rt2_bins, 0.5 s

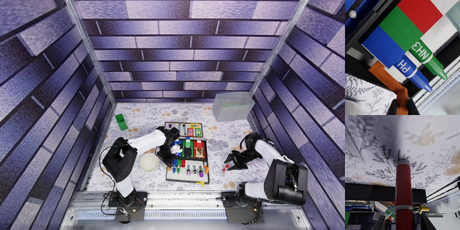R 153 -254 82, -10 56 -82, -98 -17 0, 40. L 158 86 80, -32 -16 -93, -68 -65 34, 14. Camera -143 68 886, 65 0 -76, 0 -100 0

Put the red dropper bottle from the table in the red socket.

0 128 128 128 128 129 128 227 128 128 128 128 128 128 255
